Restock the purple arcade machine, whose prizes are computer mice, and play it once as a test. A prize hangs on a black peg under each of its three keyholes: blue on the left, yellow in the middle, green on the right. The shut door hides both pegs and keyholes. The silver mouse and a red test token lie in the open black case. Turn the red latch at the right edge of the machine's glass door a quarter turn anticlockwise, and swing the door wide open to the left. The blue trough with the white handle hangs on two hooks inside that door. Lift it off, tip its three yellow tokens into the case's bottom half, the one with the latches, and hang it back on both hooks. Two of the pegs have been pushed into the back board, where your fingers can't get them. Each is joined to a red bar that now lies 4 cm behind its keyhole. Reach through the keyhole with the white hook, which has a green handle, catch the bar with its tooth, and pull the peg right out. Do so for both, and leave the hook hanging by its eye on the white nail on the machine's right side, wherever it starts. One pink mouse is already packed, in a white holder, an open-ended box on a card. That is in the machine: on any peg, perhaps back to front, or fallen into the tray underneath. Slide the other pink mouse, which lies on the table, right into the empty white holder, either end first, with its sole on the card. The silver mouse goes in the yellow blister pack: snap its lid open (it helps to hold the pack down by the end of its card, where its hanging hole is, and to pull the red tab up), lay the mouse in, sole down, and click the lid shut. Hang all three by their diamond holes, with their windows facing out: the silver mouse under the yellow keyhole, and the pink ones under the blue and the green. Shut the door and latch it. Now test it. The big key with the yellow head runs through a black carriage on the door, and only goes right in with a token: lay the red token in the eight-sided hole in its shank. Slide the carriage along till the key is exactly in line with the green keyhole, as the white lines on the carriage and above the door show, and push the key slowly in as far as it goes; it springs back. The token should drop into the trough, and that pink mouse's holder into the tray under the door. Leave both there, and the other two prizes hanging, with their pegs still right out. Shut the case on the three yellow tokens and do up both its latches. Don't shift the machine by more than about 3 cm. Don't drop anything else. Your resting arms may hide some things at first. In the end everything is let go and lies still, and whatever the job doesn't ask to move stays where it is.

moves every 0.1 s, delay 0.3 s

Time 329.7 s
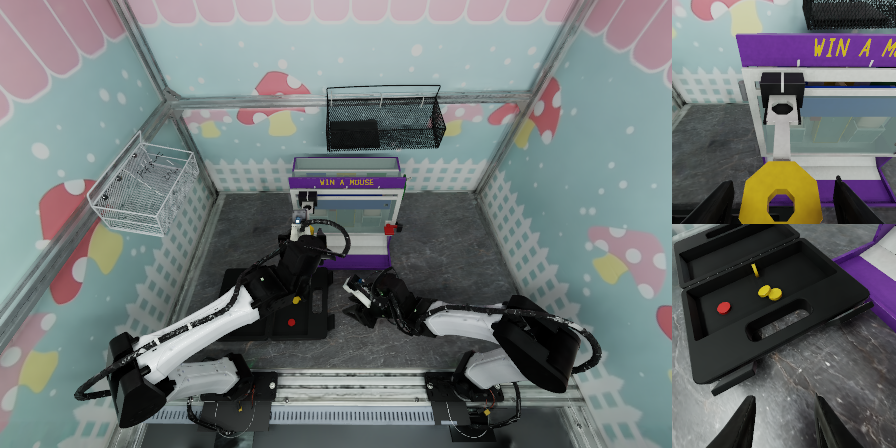C552 R510708331423557530545514588039 L479648358502532595600503497069

hold
L500499499500499500466
L500499499500499500466
L500499500500499500481
L500499500500500500491
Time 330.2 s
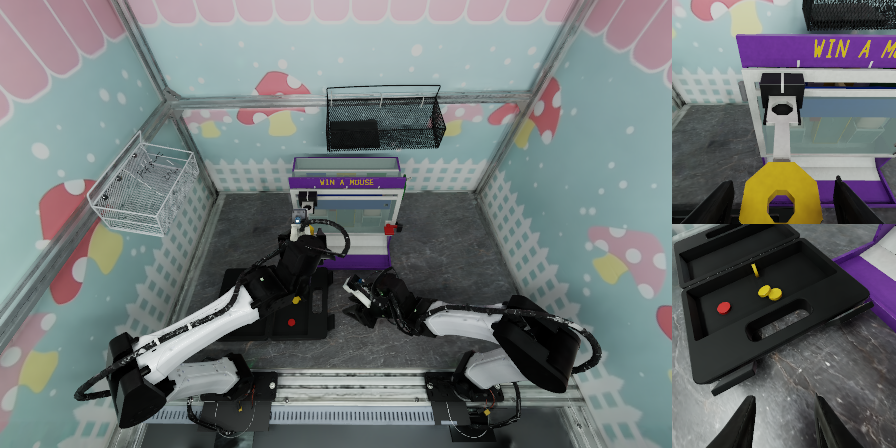C552 R510708331423557530545514588039 L479648358502532595600503497055

L500499499500500500491
L500499499500500500491
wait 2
L513495498501498499490
L525491497502495498490
L537492498502495498490
L541492498502495498490
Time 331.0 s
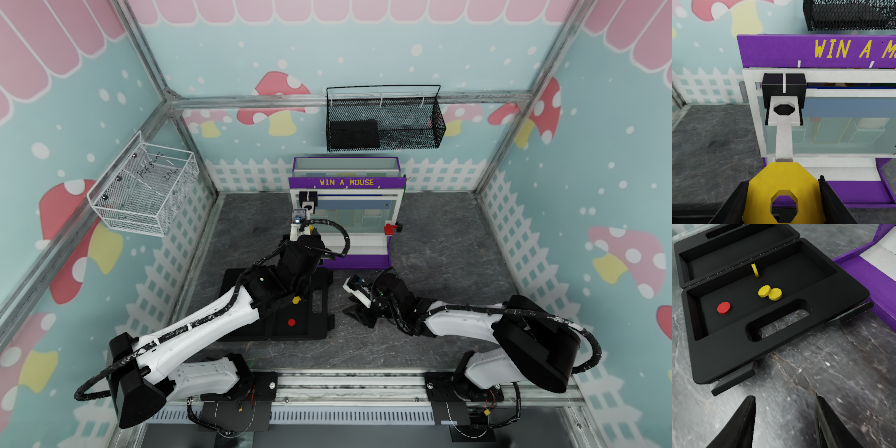C552 R510708331423557530545514588039 L479648358501532595600503498046

L527492498502496498490
L527492497502496498490
L530493497503496499490
L528493497503496499490
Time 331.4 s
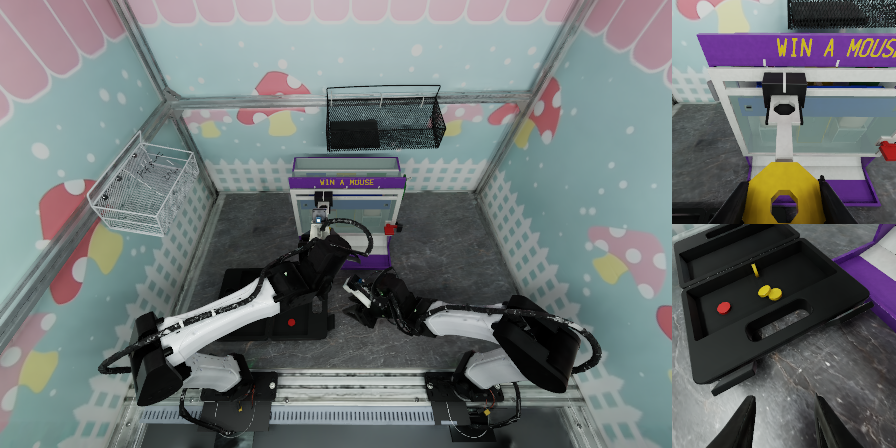C552 R510708331423557530545514588039 L492648358501533594600503498046

L531493497503497499490
L533493497503497499490
L527493497503497499490
L531493497503497500490
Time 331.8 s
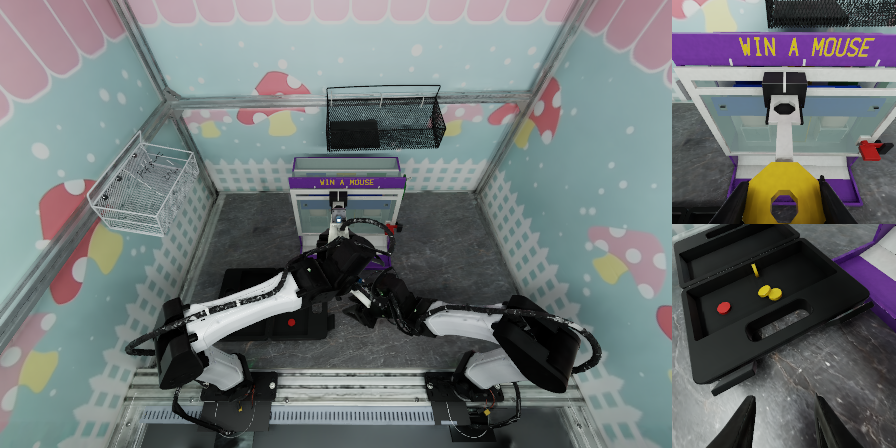C552 R510708331423557530545514588039 L503648358501533594600503498046

L532494497503497500490
L529494497503497500490
L527494497503497500490
L523493497503498500490
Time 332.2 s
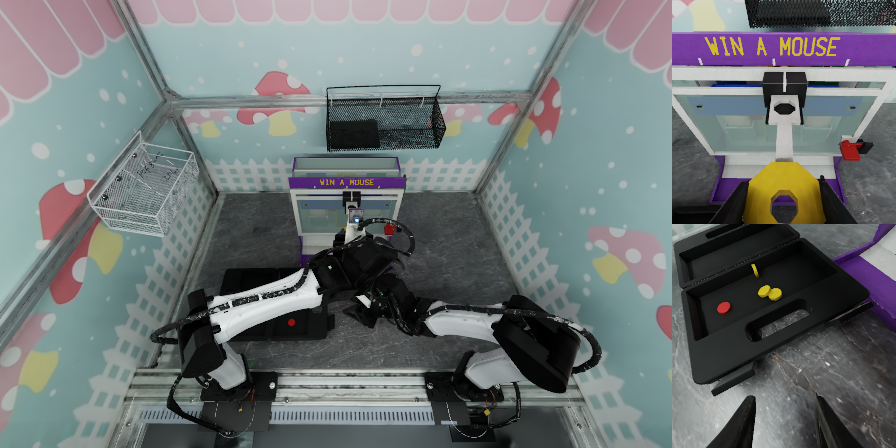C552 R510708331423557530545514588039 L514648357501534594600503498046

L523493497503498500490
L520493497503498500490
L513493497503498500490
L511493497503498500490
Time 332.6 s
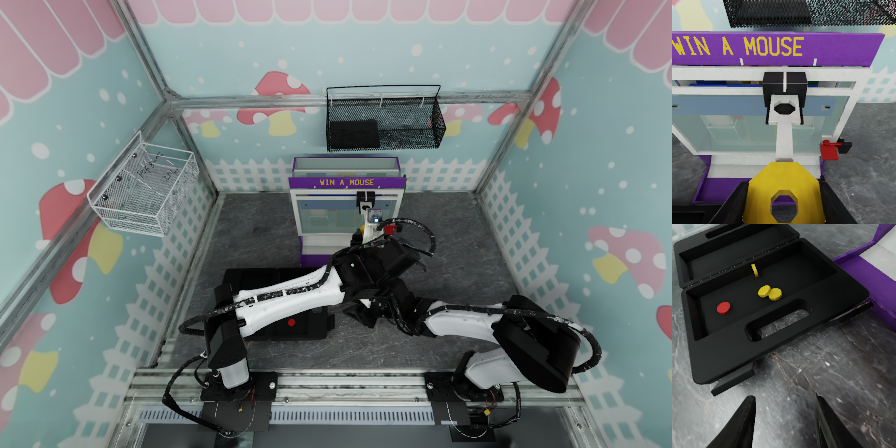C552 R510708331423557530545514588039 L522648357501534594600503498046

L510493497503498499490
L511493497503499499490
L510494499503499500490
L509496500
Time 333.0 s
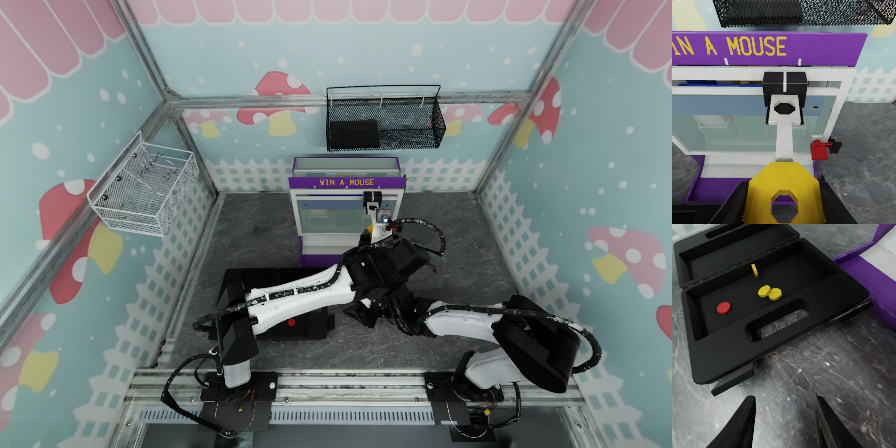C552 R510708331423557530545514588039 L526648357501534594600503498046

L510498501
L510499502502499500490
L509499502
L507499502
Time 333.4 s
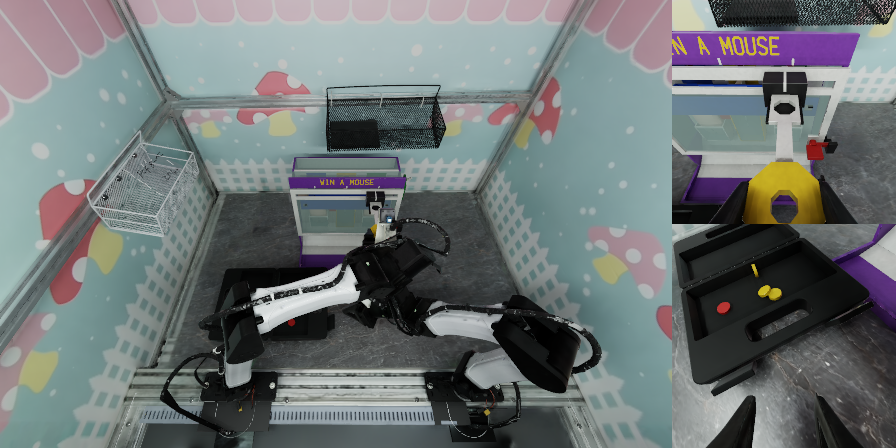C552 R510708331423557530545514588039 L528648357501534594600503498046

L506499502
L505499501
L505499501
L505499501
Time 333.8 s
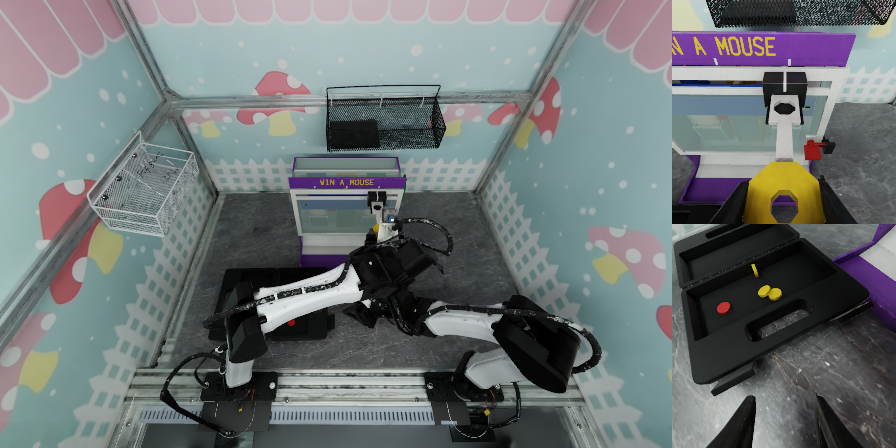C552 R510708331423557530545514588039 L529648357501534594600503498046

L504499501
L503499501
L501499502
hold
hold
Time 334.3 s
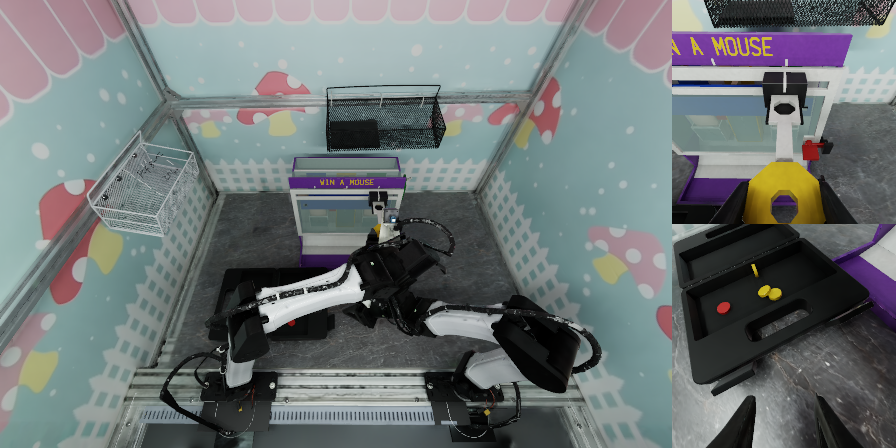C552 R510708331423557530545514588039 L530648357501533594600503498046

hold
hold
hold
hold
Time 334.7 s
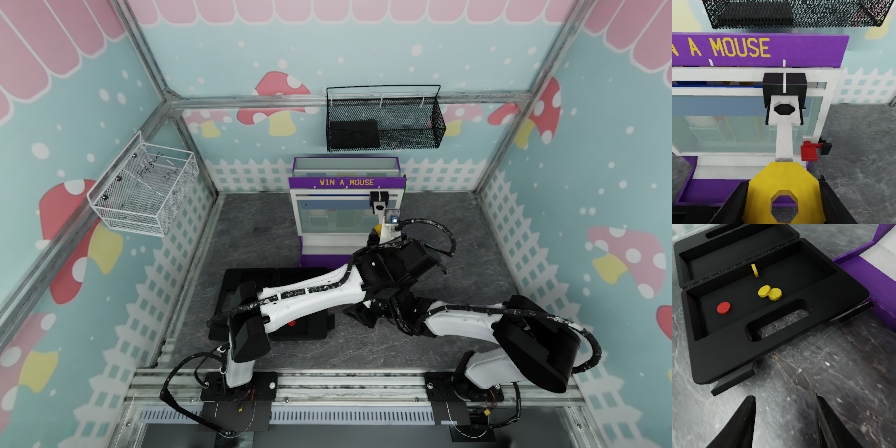C552 R510708331423557530545514588039 L530648357501533595600503498046

L499500500501500501525
L499500500501500501525
L499501499500500500518
L499506498497501501500
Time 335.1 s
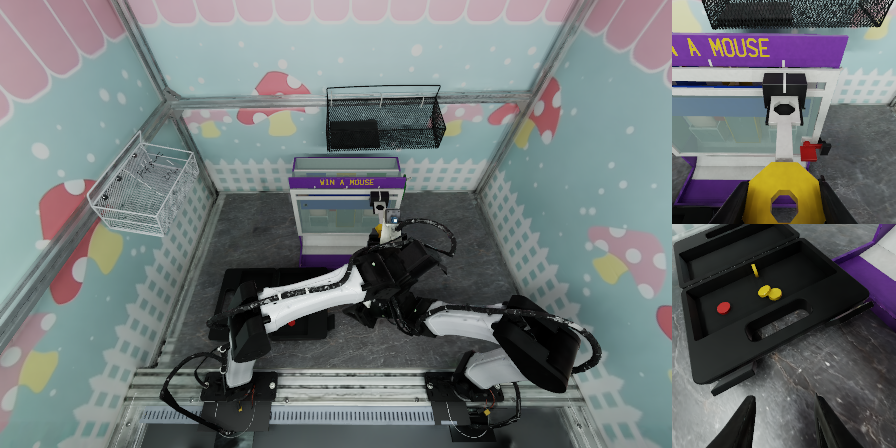C552 R510708331423557530545514588039 L530648358501532595600503498052

L499507497497502502500
L499507498497502502500
L495501485497501501500
L490494472496500500500
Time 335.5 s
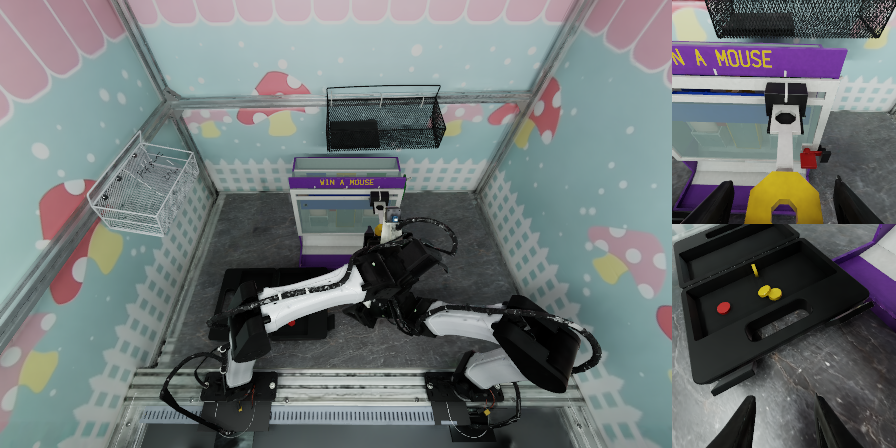C552 R510708331423557530545514588039 L530646358500529596600502500070

L490491472497499499500
L486485467494502496500
L482480466491504494500
L468483472488506493500
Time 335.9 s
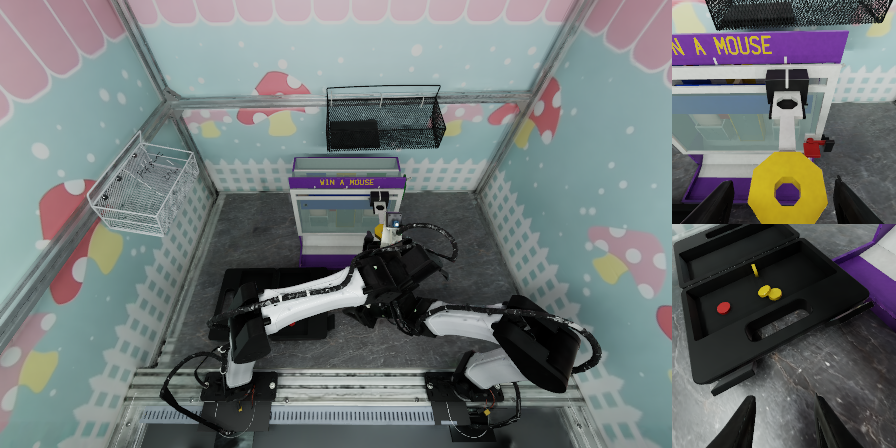C552 R510708331423557530545514588039 L530649352500533594600507497070

L459488479484507492500
L454497485483507493500
L455507488482507495493
L458516489481508497493
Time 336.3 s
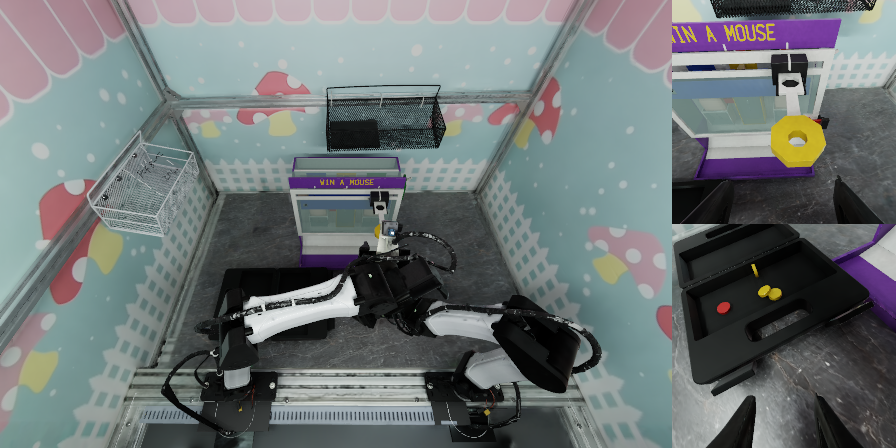C552 R510708331423557530545514588039 L525646344505540591600504493070

L461520487481509499500
L462519485481509498500
L462518483482508497500
L463517483483508497500
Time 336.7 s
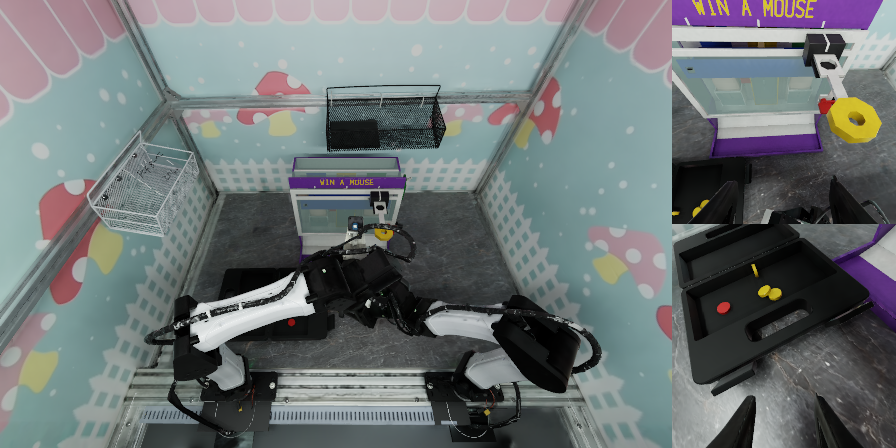C552 R510708331423557530545514588039 L508647341513556582599497487063

L463519484484507497493
L464521486485507497493
L466523487486506498500
R492501497500496496500 L467522490487506498495
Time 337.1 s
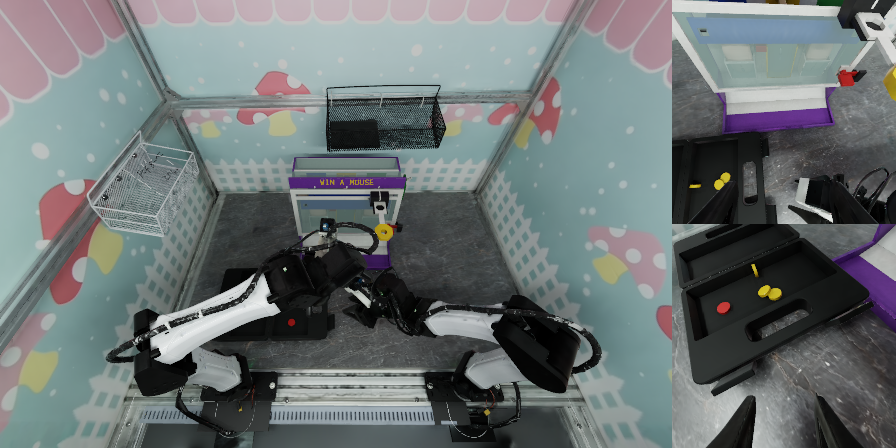C552 R510708331423557530545514588039 L494651338518567572598492484060

R485503494500492491500 L468522492487505498495
R480503493501490488500 L470521494489505497500
R475501492502488486500 L470519497491505496494
R474503490502487485500 L469518500493505495494
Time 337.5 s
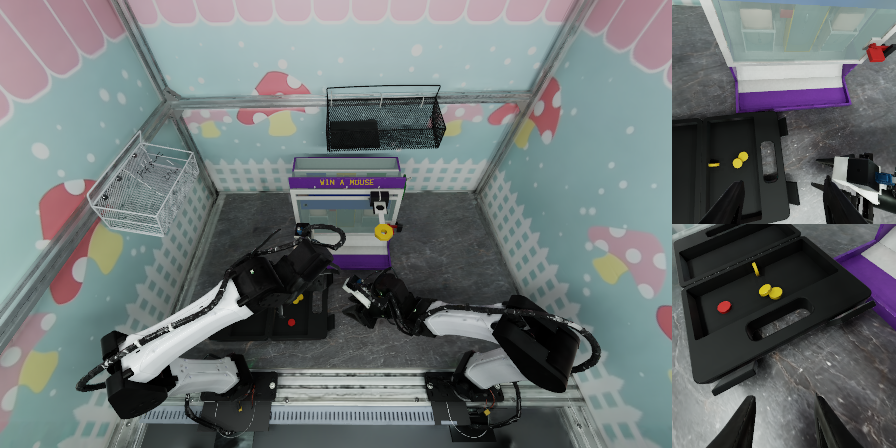C552 R509709330424559527543514589039 L481658336519576563598488485053

R476504490501487485500 L474513503496505495500
R477505490501486485500 L475510503499506494494
R477505490501486485500 L475509504501507494495
R477505490501486486500 L475508504503506494500
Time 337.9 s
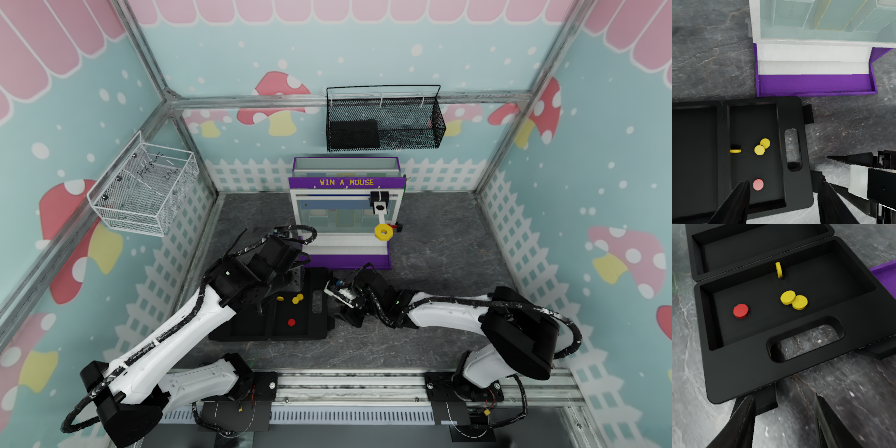C552 R498707329427566519532507595039 L467665337518581556598486489047

R476505489501486486500 L475507504506508493495
R476506489501485486500 L476508503509510493494
R477506489501486486500 L476507504510510493500
R474502490501487490500 L479508506512511494500
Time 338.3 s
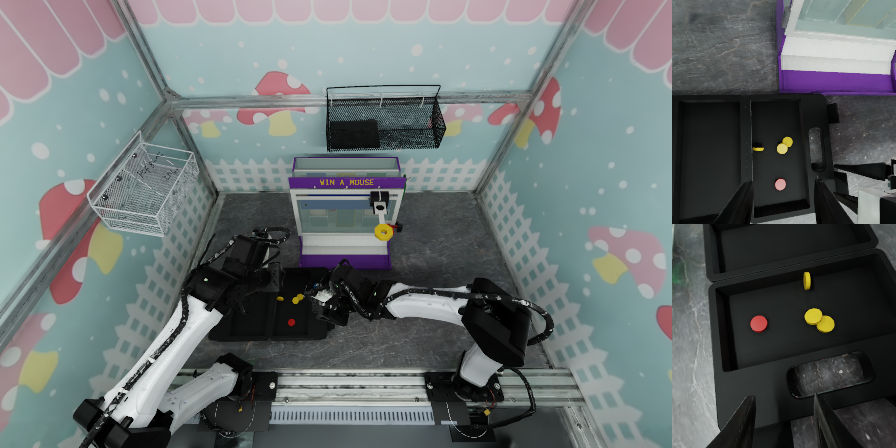C552 R488706327433573511519503598039 L455670338519581555598483491040

R473499491501489493500 L480509509513511494500
R469496493501489495500 L479512511513511495500
R480498494500492496500 L490503510512511496500
R493501495499495497500 L491502512512511496500
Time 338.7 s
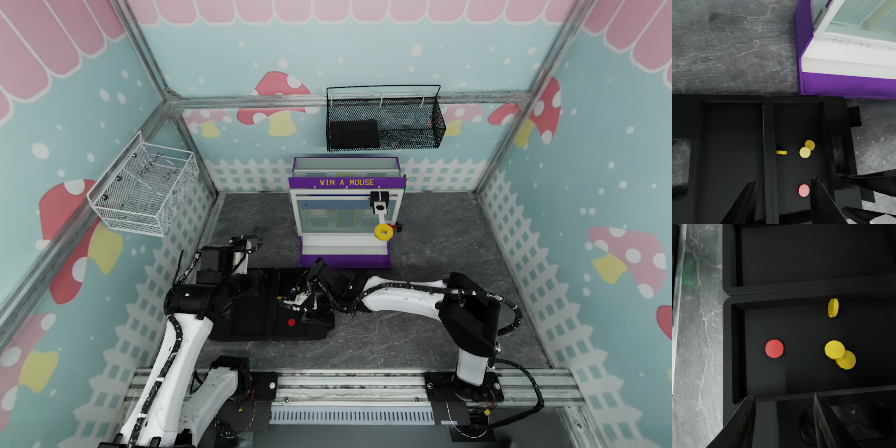C552 R477705326438578504506500600039 L442677339522577559597478492037

R505504495498497496500 L487505514511509495500
R505504496498498497500 L476513514510505494500
R504503497498498498500 L483510512508506495500
R503502497 L483508510510506495500
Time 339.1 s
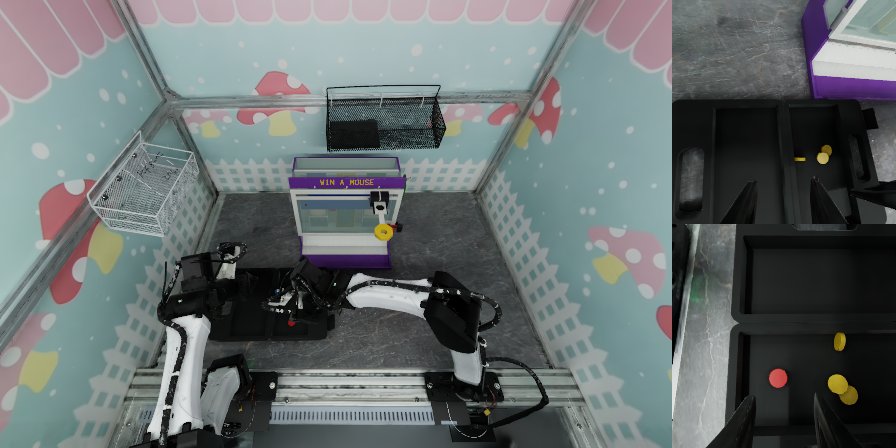C552 R471704326439579502501499600039 L434681340526573564596476489037

R502502498 L480507510511505495500
L472511509512501494500
L481508508510503495500
L480506506512502495500
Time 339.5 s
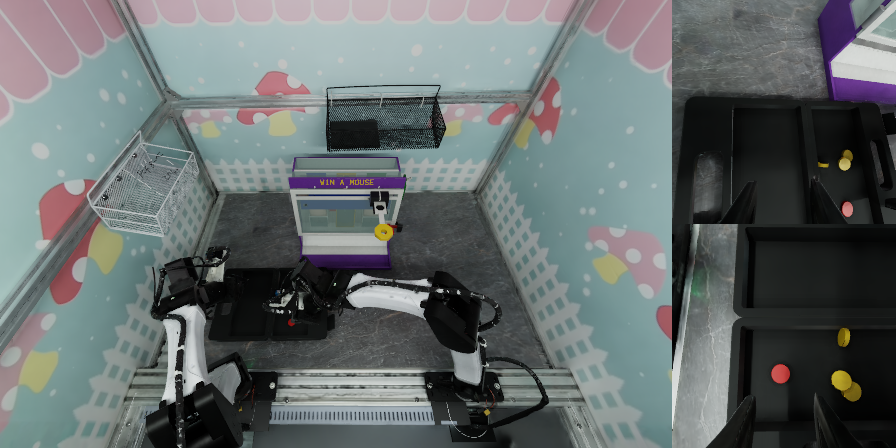C552 R472704325440580500500499600039 L425689342528571565595471492037

L478504505513501495500
L473507502512499495500
R499499501 L478507502512500495500
R499498501 L486505502510501496500
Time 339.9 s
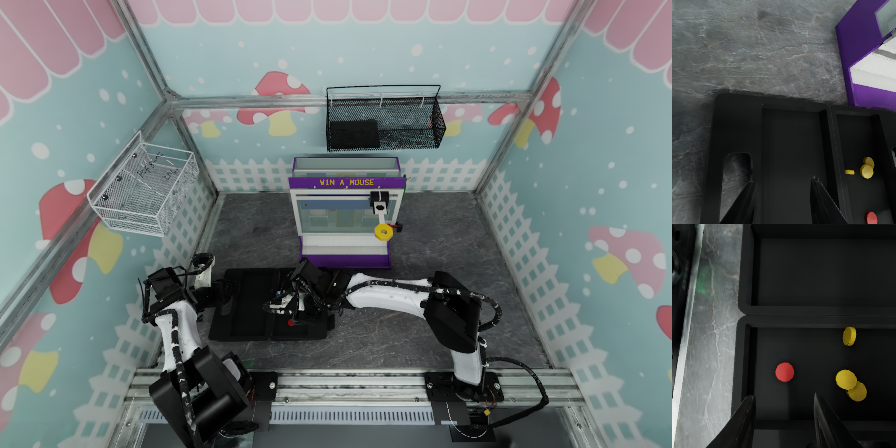C552 R472705324440580499499501600039 L415695342528568568594466496037

L493505502508501496500
L497504502506501496500
L498503502505500496500
L499502502505500496500
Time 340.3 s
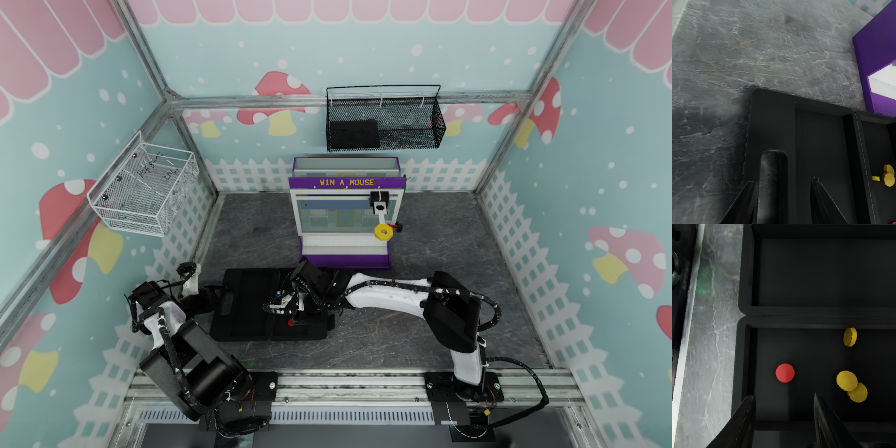C552 R471705324440580499499501600039 L408700341527565571592462499037

L499502502504500496500
L499502501504500495500
L499502501504500495500
L500501501504500495500
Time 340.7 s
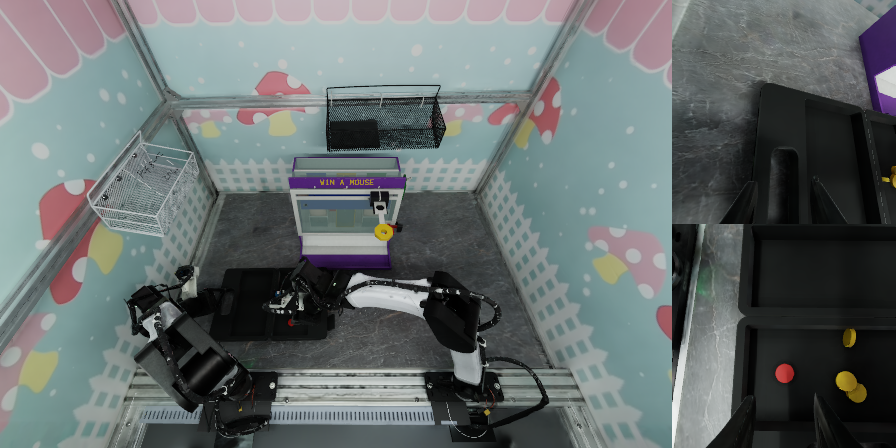C552 R471704324440580499499500600039 L407704340527565571592460501037

L502498502505501496500
L503496503505501497500
L503495503506501497500
L504494503505501497500
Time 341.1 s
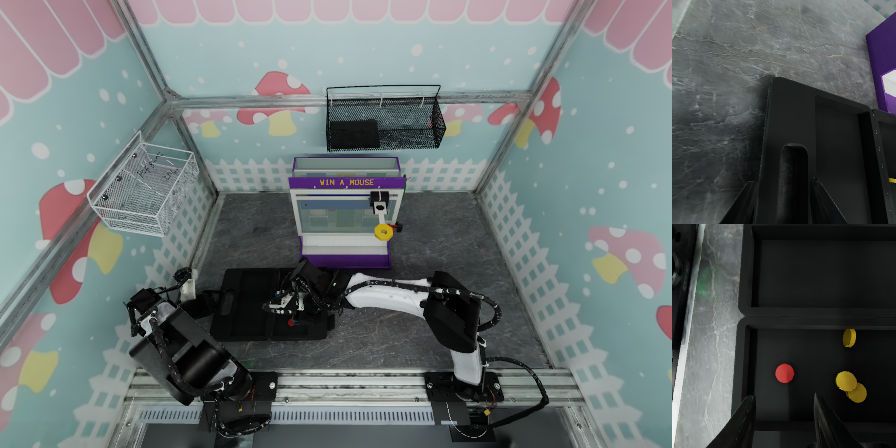C552 R471704324440580499499500600039 L405706340528566570591458504037

L504494503505501497500
L504494503505501497500
L503495503505501497500
L502496502504501498500
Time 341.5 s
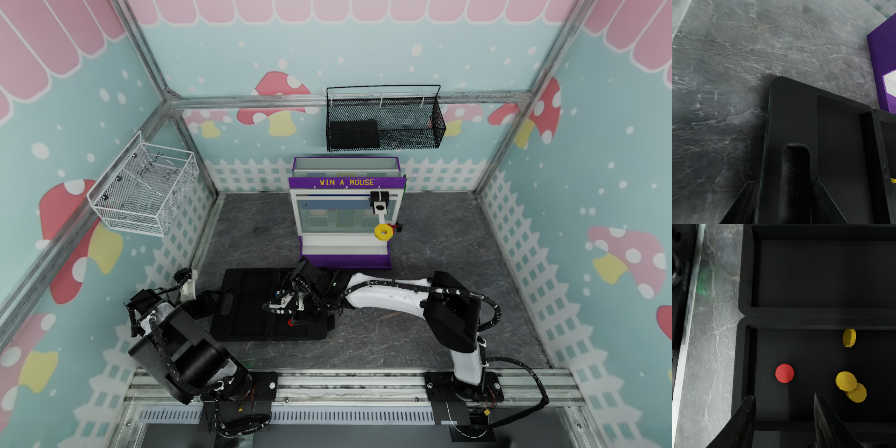C552 R471704324440580499499500600039 L405706340527565571591458504037

L502497501
hold
hold
hold
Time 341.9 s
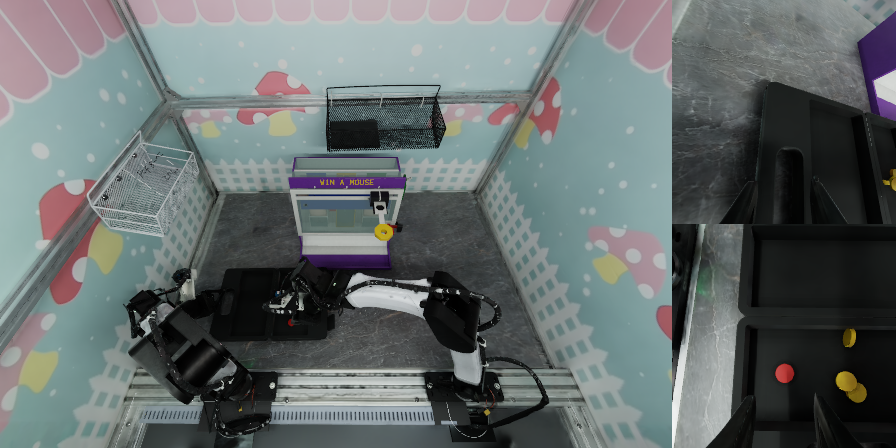C552 R471704324440580499499500600039 L406705341530561573590455501037

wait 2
R496511501500501501500
R492521502500503502500
R492521502
R495528501
R497528500
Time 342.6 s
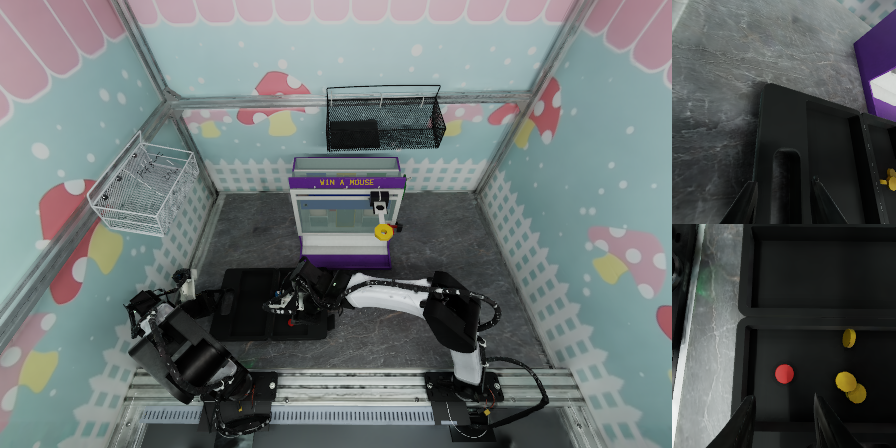C552 R470705325439579500499500600039 L406705341530561573589455500037

R498526500500502499500
R499526498
R500523497499502498500
R501520496
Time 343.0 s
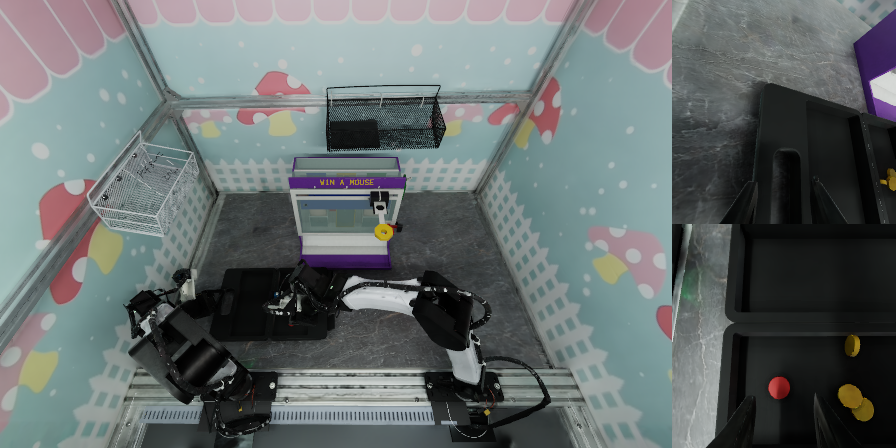C552 R468711326438579500500500600039 L406705341530561573589455500037

R501519496
R500519495
R501520495
R500520495500500497500
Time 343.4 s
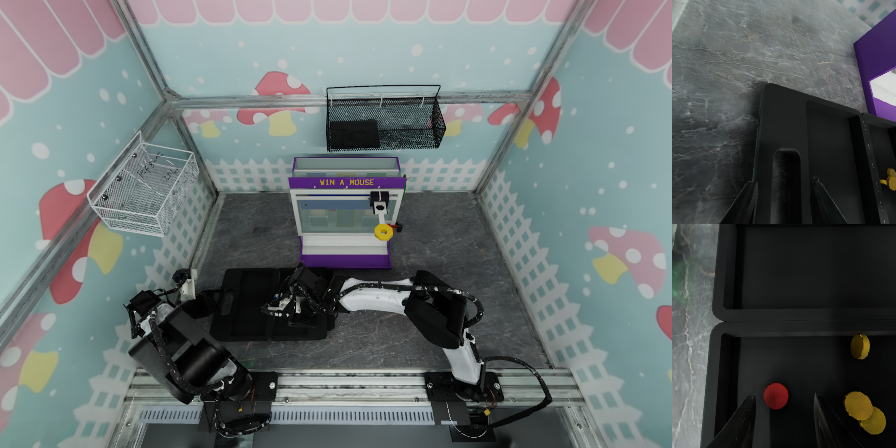C552 R468714326438579500501501600039 L406705341530561573589455500037

R500519496501499497500
R500516496501499497500
R499511497
R499506497
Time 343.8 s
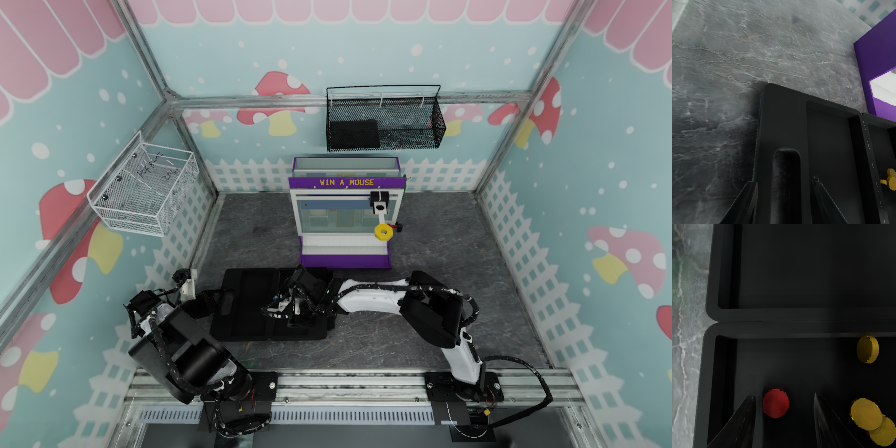C552 R467717326439579500501501600039 L406705341530561573589455500037

R498504497
R498504497
R498504497
R499504498
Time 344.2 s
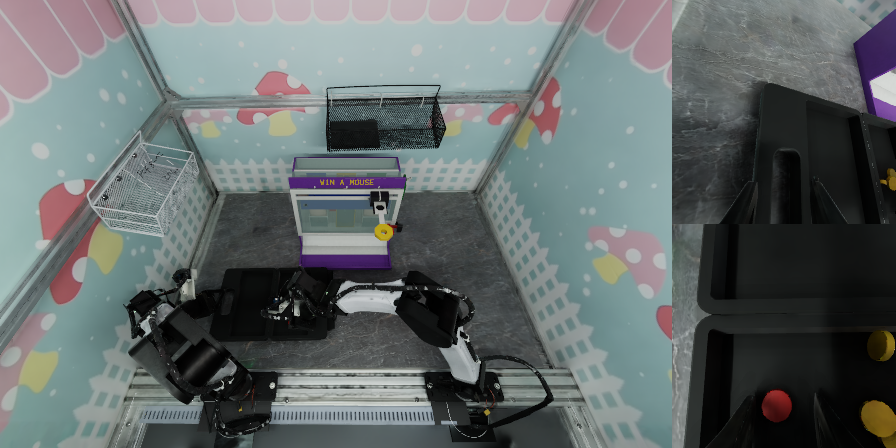C552 R467719326440580500501501600039 L406705341530561573589455500037

R499503500
R500502501
hold
hold
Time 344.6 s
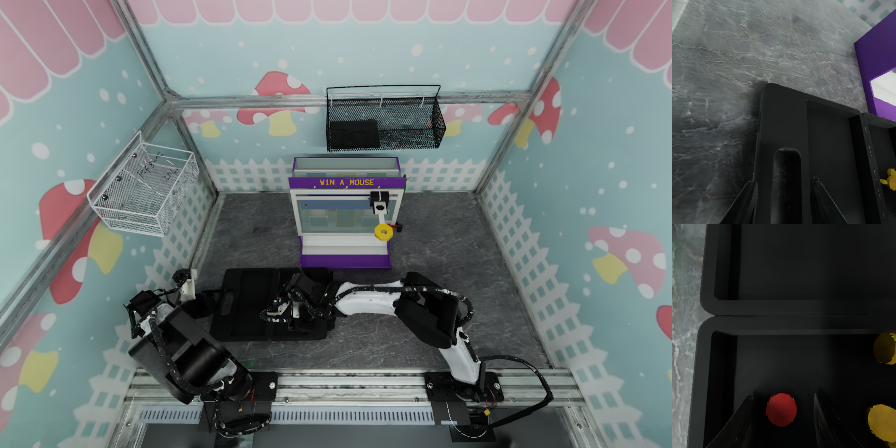C552 R467720325441580500501500600039 L406705341530561573590455501037

hold
R501501500500500500477
R501501499500500500477
R501501499499500500488
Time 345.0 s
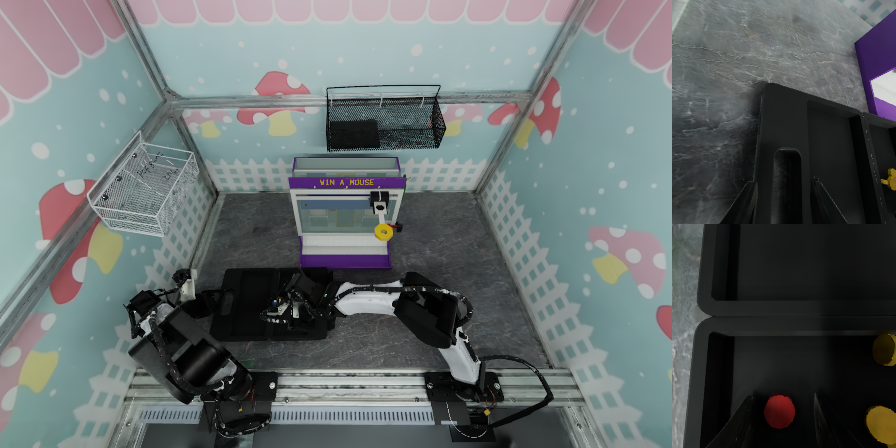C552 R467720325440580500500500600038 L406705341530561573590455501037

R502501499499500499495
R502501499499500499495
R502502499499500499495
R502501499499500499505
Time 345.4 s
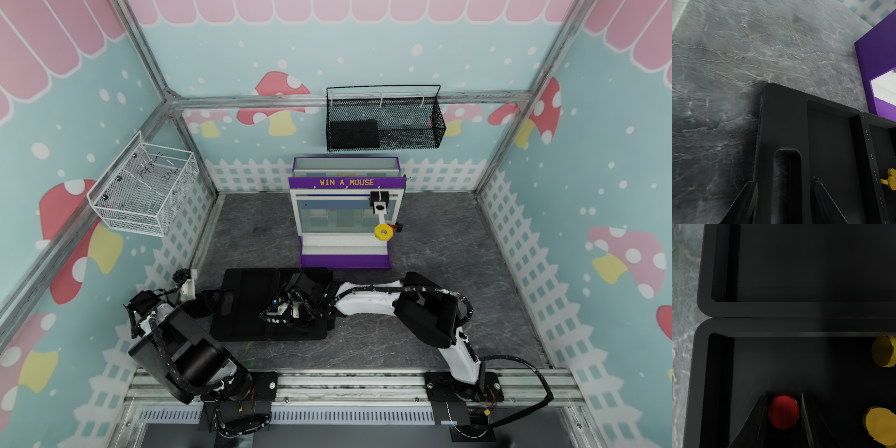C552 R467720325440580501500500600021 L406705341530561573590456501037

R502501499
R504487499
R507472500
R513455502
R517439505500500501500
R520424513503507506500
R525420521506513510500
R531422526507519511500
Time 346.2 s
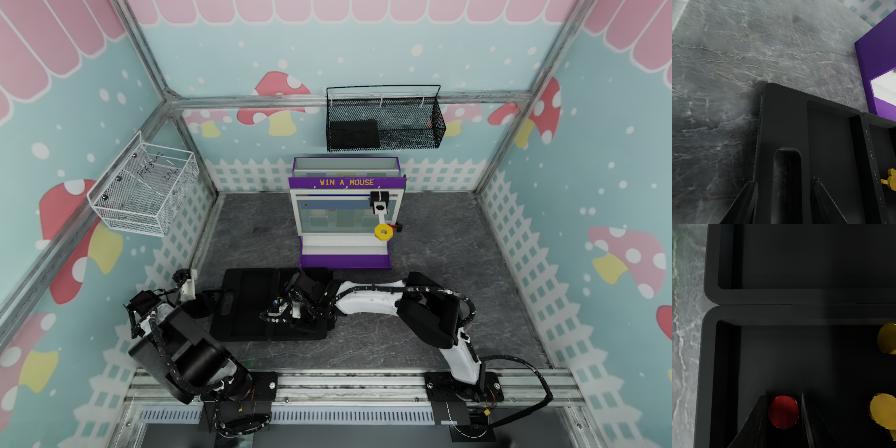C552 R470716324445583498500502600021 L406705341530561573590456501037

R537431528507524511500
R541440528505526507500
R544444527504528505500
R543439529503529504500
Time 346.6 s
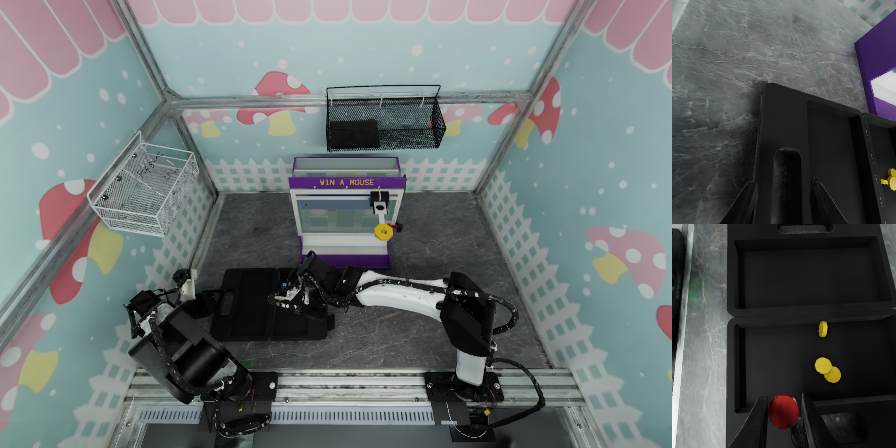C552 R477694329437576511512495599021 L406705341530561573590456501037

R542434529502530503500
R540431530502530502500
R539427530502530502500
R541432528501529502500
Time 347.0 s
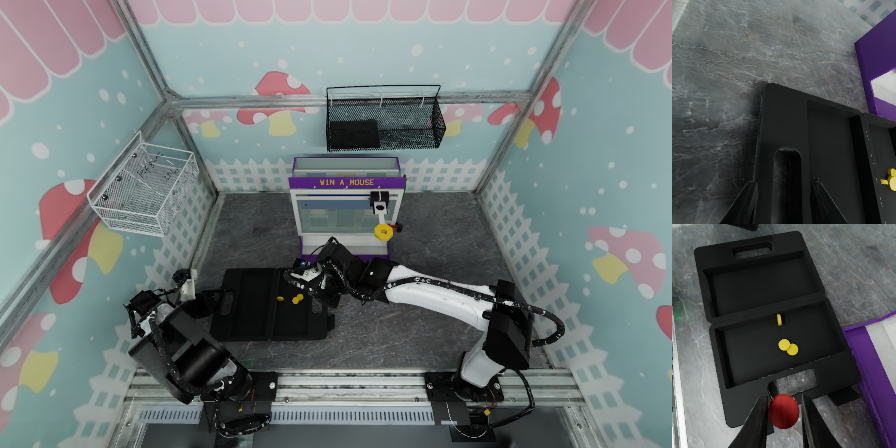C552 R489679335439574529535493593021 L406705341530561573590456501037

R542438526500529501500
R546440525500528502500
R547441524500528504500
R551448526500528504500
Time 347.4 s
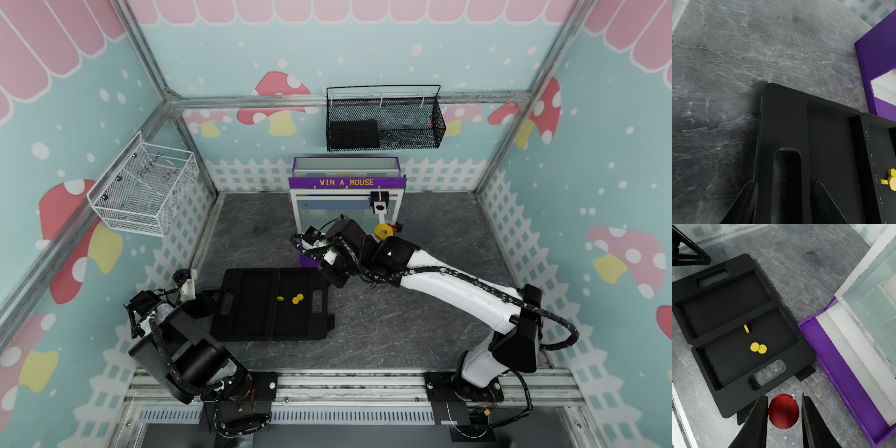C552 R497659343447572544558492581021 L406705341530561573590456501037

R554453527500528505500
R552466528499526504500
R549475528499525503500
R541483524498521502500
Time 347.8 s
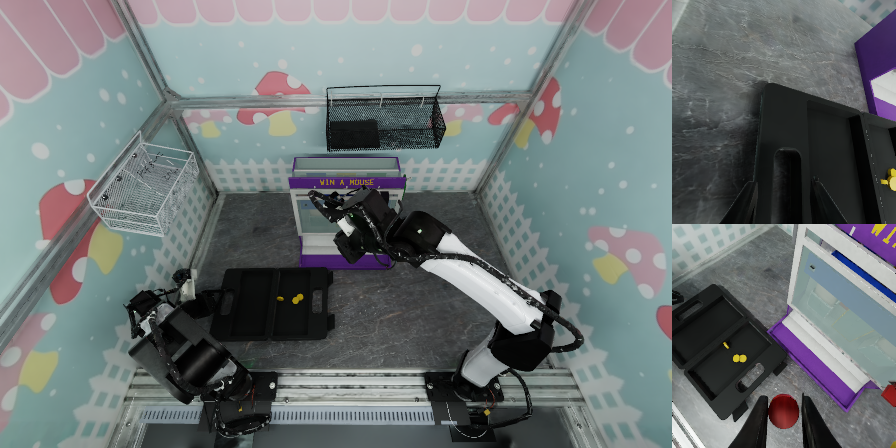C552 R508640349455569557576495565021 L406705341530561573590456501037

R537489526498520502500
R538492529498520502500
R536493530499519502500
R533495534500518502500
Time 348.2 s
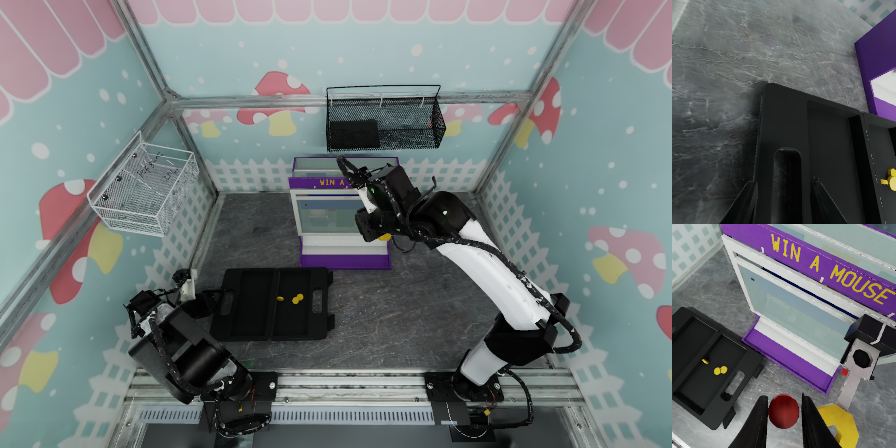C552 R520635356466569564587498548021 L406705341530561573590456501037

R527495534501516502500
R524496534502515503500
R518494525502512503500
R512499516502508502500
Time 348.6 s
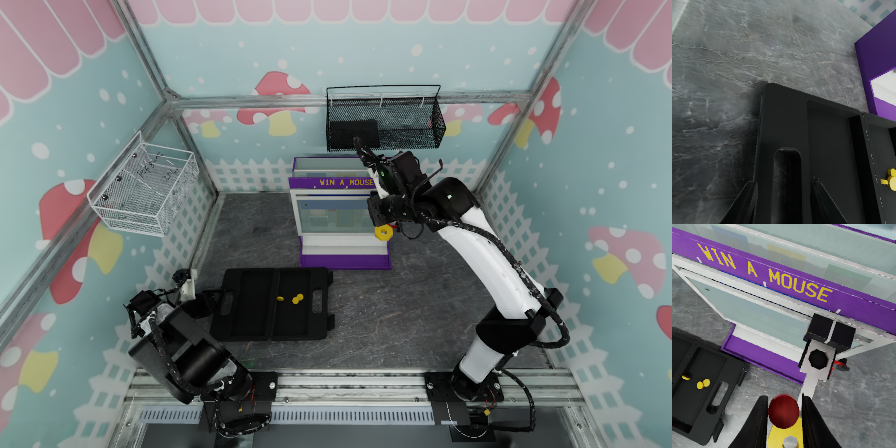C552 R528635365476571566594499535021 L406705341530561573590456501037

R506500509503505502500
R504503507503504502500
R504504507503504502500
R505496506505504503500
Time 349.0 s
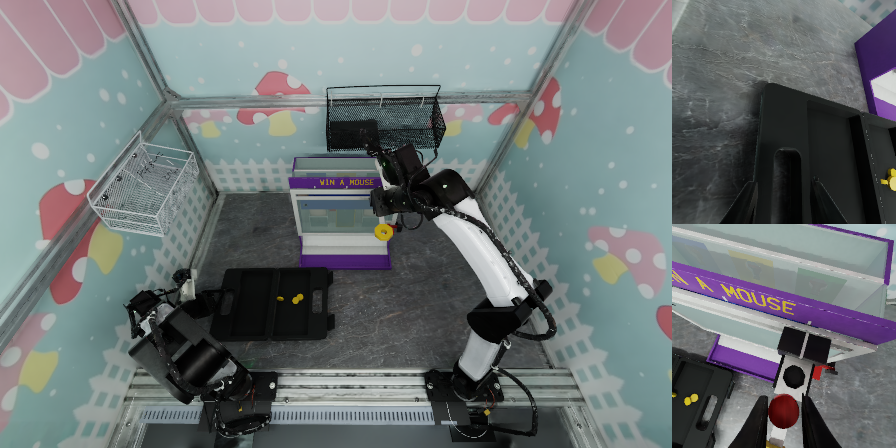C552 R532638371481573566596500528021 L406705341530561573590456501037

R505491505506503504500
R506489504506503504500
R506488503506503504500
R506487503506503504500
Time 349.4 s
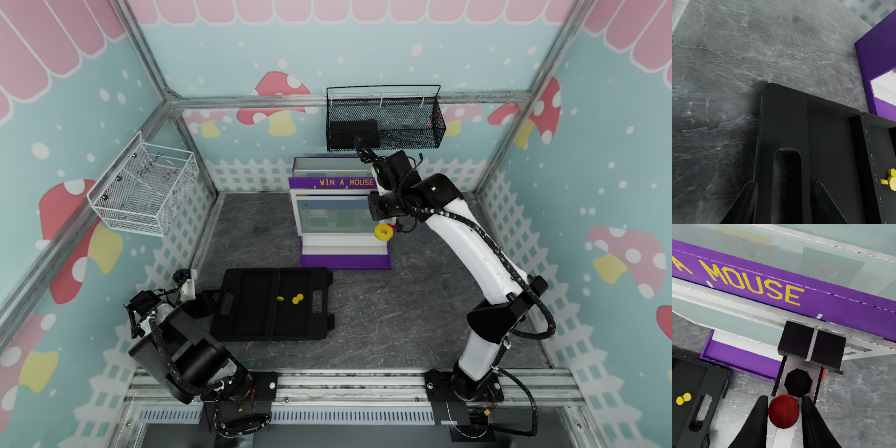C552 R531645373483575564596498528021 L406705341530561573590456501037

R507484502506503504500
R507482502506503504500
R508480501507503504500
R508481501506503504500
